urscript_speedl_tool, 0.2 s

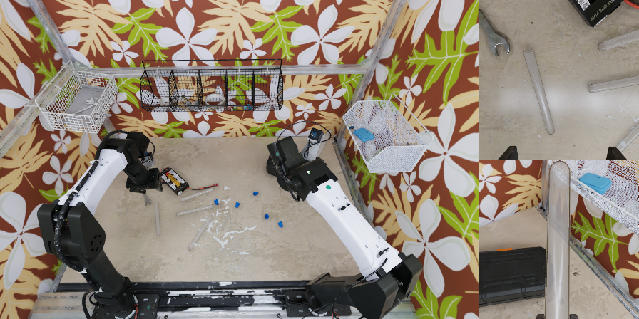R 224 544 457, 59 42 69, 79 -11 -60, 14. L -325 714 460, 9 99 7, 99 -9 7, 54. Camera 874, -1 76 65, 100 1 0

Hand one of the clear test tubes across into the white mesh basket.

speedl(in_tool([0.058, 0.031, -0.028, -0.11, 0.22, 0.21]), a=5) # right
rq_move(255) # right
speedl(in_tool([0.010, -0.022, 0.030, 0.11, -0.01, -0.28]), a=5) # left
rq_move(109) # left
